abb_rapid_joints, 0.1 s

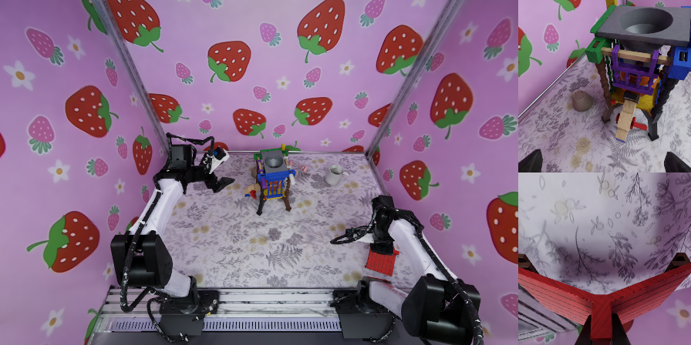R joints -11 65 44 -66 16 -83, 164 -387 100, 1 -30 -95, 95 -30 10, 12. L joints 0 86 76 -33 44 45, 396 186 267, 51 -71 -49, -85 -50 -15, 94. Camera -124 55 882, 64 0 -77, 0 -100 -1
T_ROB_R: MoveAbsJ [-11.1,65.4,44.2,-65.5,16.4,-83.1], vmax, fine, tool0;
T_ROB_R: g_MoveTo 11.8;
T_ROB_L: MoveAbsJ [0.5,86.2,75.7,-33.2,44.3,44.7], vmax, fine, tool0;
T_ROB_L: g_MoveTo 94.0;

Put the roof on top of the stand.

T_ROB_R: MoveAbsJ [-5.1,63.0,47.7,-70.0,10.6,-63.0], vmax, fine, tool0;
T_ROB_R: g_MoveTo 0.0;
T_ROB_L: g_MoveTo 94.4;
